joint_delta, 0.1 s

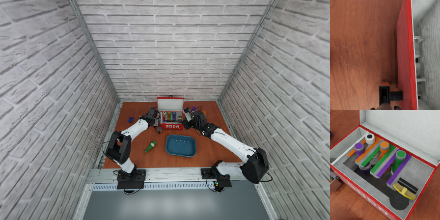R joints 33 74 56 -17 1 0, 335 -88 220, 69 44 -57, 54 -84 0, 47. L joints -25 94 65 -28 -12 -18, 392 158 118, 57 -3 -82, -5 -100 0, 14. Camera -124 69 906, 63 -1 -77, -2 -100 0

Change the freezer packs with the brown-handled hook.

R500500500500500500501 L500494518477498500486
